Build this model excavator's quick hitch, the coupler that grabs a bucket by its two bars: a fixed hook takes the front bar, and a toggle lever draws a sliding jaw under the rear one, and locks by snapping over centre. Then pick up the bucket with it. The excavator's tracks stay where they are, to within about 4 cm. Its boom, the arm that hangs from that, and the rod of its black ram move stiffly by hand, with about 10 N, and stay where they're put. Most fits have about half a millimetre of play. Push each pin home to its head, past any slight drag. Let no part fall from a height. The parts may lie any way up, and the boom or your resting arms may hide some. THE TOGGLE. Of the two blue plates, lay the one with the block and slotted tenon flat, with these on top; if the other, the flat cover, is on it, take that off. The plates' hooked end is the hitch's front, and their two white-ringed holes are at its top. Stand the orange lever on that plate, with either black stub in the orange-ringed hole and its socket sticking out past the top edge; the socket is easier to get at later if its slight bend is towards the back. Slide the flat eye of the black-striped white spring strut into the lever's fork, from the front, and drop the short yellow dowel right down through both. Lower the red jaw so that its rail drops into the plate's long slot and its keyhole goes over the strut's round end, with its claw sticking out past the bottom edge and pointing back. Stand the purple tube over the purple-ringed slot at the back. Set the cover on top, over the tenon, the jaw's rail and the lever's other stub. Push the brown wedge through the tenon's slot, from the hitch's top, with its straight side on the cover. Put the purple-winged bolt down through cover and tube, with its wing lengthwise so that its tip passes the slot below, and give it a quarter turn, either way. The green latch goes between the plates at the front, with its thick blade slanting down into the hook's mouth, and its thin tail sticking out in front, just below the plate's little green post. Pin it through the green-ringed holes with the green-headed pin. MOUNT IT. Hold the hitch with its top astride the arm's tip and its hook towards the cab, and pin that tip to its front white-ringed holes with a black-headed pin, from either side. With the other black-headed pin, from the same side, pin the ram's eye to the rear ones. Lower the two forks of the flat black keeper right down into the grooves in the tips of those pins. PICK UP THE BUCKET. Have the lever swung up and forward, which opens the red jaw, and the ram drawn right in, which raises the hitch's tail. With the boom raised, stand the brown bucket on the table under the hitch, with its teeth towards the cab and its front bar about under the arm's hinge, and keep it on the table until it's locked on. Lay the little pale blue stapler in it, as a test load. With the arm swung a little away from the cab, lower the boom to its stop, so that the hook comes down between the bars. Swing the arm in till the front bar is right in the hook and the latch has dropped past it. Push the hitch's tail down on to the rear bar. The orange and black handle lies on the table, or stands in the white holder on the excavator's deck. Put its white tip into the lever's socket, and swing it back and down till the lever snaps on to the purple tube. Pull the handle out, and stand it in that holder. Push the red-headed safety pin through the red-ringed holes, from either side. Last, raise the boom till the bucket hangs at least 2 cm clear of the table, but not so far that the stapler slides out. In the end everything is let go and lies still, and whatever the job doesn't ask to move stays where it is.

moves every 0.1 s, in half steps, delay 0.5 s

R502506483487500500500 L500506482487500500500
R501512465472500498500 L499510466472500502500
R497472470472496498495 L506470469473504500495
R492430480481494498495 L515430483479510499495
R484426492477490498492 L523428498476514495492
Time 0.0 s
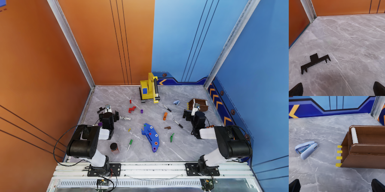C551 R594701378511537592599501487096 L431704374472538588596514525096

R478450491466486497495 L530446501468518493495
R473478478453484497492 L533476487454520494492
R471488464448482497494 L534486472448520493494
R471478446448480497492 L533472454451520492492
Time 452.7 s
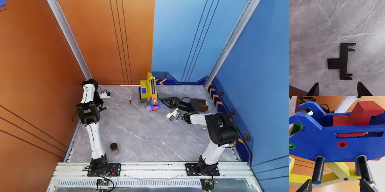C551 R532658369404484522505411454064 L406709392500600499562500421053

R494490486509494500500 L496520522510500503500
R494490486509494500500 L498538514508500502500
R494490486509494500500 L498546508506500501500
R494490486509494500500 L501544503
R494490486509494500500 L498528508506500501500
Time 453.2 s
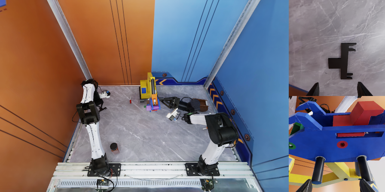C551 R532658369404484522505411454064 L406709392500600500562500421053

R494490486509494500500 L498512513508500502500
R494490486509494500500 L498506508506500501500
R494490486509494500500 L502506501
R494490486509494500500
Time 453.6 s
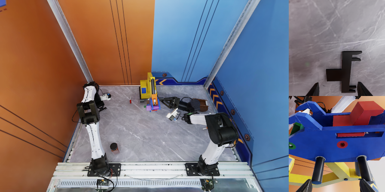C551 R532658369404484522505411454064 L406718391500600498561498421053

R493490488509494500500
R493490488509494500500 L504500497
R494490486509494500500 L503498495
R494490486509494500500 L504498497
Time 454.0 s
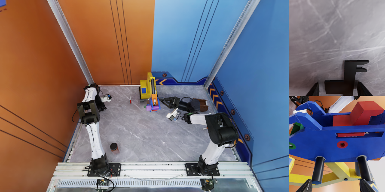C551 R532658369404484522505411454064 L406722392500600499561500421053

R493490488509496500500
R493490488509496500500
R494490486509494500500
R493490488509496500500
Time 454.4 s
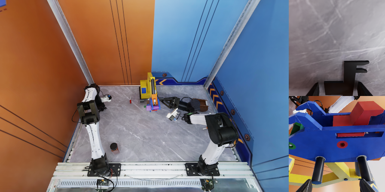C551 R532658369404484522505411454064 L406722392500600500561500421053

R493490488509496500500
R493490488509494500500
R494490486509494500500
R493490488509496500500 L501500498500498500460
R493490488509496500500 L501500498500498500460
R493490488509496500500 L500500500500498500465
R493490488509496500500 L499500502500500500465
R493490488509496500500 L499500502500500500465
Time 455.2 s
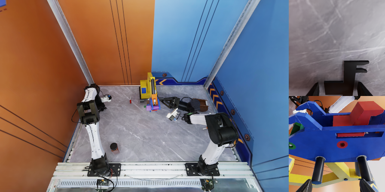C551 R532658369404484522505411454064 L406722392500600500561501421053

R493490488509494500500 L501486498
R493490488509496500500 L504472495499498497490
R493490488509496500500 L523454535520496492490
R494490486509494500500 L539436581541494484490
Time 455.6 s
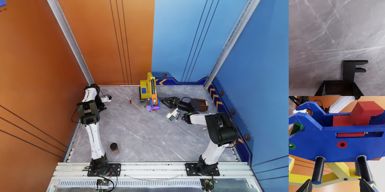C551 R532658369404484522505411454064 L406722392500600500561500421036

R493490488509494500500 L563424610560494478490
R493490488509496500500 L584414625568496473490
R493490488509496500500 L607408620571502468490
R493490488509494500500 L619410613568506464490
R493490488509496500500 L621408600566508460490
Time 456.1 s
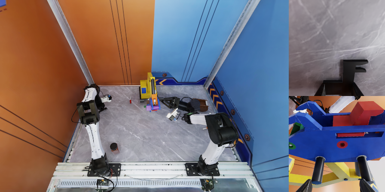C551 R532658369404484522505411454064 L408721391503600500562498422036

R493490488509496500500 L618402592566510459490
R493490488509496500500 L619388580566514459490
R493490488509496500500 L621372571567518457490
R493490488509496500500 L624360560568524455490
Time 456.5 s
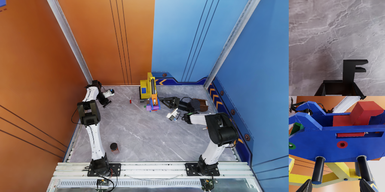C551 R532658369404484521505411454064 L420713405515595526564510424036

R493490488509496500500 L626354547566528454490
R493490488509496500500 L626352525564532455490
R493490488509496500500 L626348510561534456490
R493490488509496500500 L625346489560540458490
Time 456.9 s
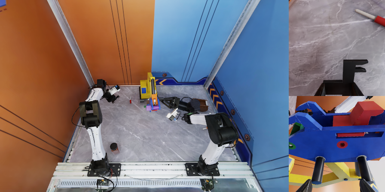C551 R532658369404484521505411454064 L438706413533583545563516424036

R493490488509496500500 L623344475560542458490
R493490488509496500500 L617348454559546460490
R493490488509496500500 L611352440557548461490
R493490488509496500500 L604356421555552464490
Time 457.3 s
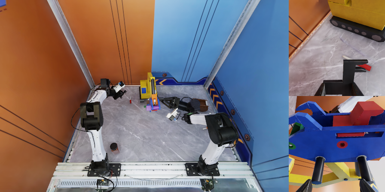C551 R532658369404484521505411454064 L456693416554562557559520422037

R493490488509496500500 L600360408556554467490
R493490488509496500500 L590368390554558471490
R493490488509496500500 L583378378553558472490
R493490488509496500500 L573394371551556478490
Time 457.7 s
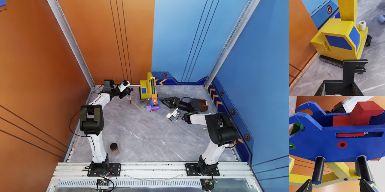C551 R532658369404484521505411454064 L474678410575538555549525416037

R493490488509496500500 L564410367546554482490
R493490488509496500500 L561430396537540487490
R493490488509496500500 L560448427528528491490
R493490488509496500500 L550462460520516494490
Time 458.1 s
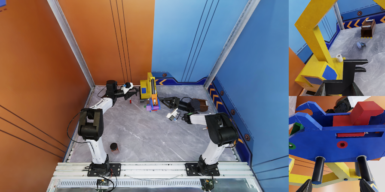C551 R532658369404484521505411454064 L489665396591516539533533411037

R493490488509496500500 L541472480515510496490
R493490488509496500500 L521476493513504495490
R493490488509496500500 L512478499512500497490
R493490488509496500500 L505478503512498497490
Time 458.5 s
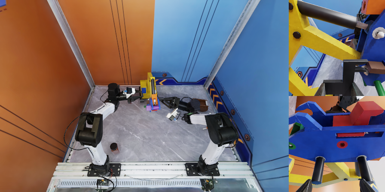C551 R532658369404484521505411454064 L499655378598503517514544411037

R493490488509496500500 L505480504512498497490
R493490488509496500500 L505480504512498497490
R493490488509496500500 L505480504512498497490
R493490488509496500500 L503482504511498496490
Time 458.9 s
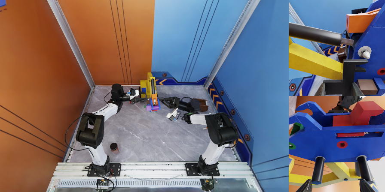C551 R532658369404484521505411454064 L505654374599502511509546412037

R493490488509496500500 L502484505508498497490
R493490488509496500500 L500488504
R493490488509496500500 L500492504
R493490488509496500500 L501494503
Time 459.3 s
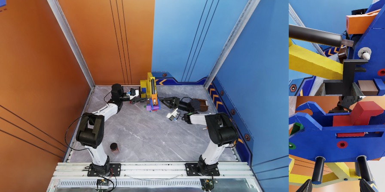C551 R532658369404484521505411454064 L505653374599501511509547412037

R493490488509496500500 L501496503
R493490488509496500500
R493490488509496500500
R493490488509496500500
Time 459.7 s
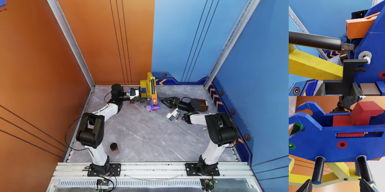C551 R532658369404484521505411454064 L506652374599500511509550414037

R493490488509496500500
R493490488509496500500
R493490488509496500500 L504500500500502500490
R493490488509496500500 L509500500501502498490
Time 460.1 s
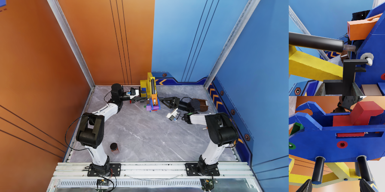C551 R532658369404484521505411454064 L506651374599499511510551414037

R493490488509496500500 L513504500
R493490488509496500500 L515510501
R493490488508496502500 L515514505
R493490488509496500500 L514516509
R493490488509496500500 L512516508
R493490488509496500500 L510514507497500501490
R493490488509496500500 L507514503
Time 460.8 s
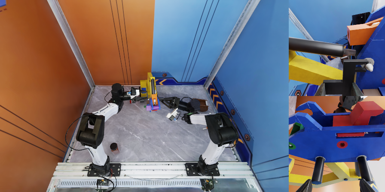C551 R532658369404484521505411454064 L507650373600498510509552415037

R493490488509496500500 L506516501
R493490488509496500500 L505518498497502501490
R493490488509496500500 L506520496
R493490488509496500500 L506520492
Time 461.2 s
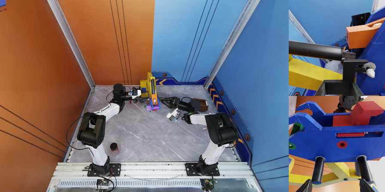C551 R532658369404484521505411454064 L509650373600498510509552415037

R493490488509496500500 L507522490
R493490488509496500500 L506524487496504503490
R493490488509496500500 L507526486
R493490488508496502500 L506526487496504503490
R493490488509496500500 L506526487496504503490
R493490488509496500500 L507524486496504503490
R493490488509496500500 L506526487496504503490
R493490488509496500500 L506526487495504502490
R493490488509496500500 L506520487
R493490488508496502500 L505514489
R493490488508496502500 L505506494
R493490488509496500500 L504504495
R493490488509496500500 L504504495
R493490488508496502500 L504504495
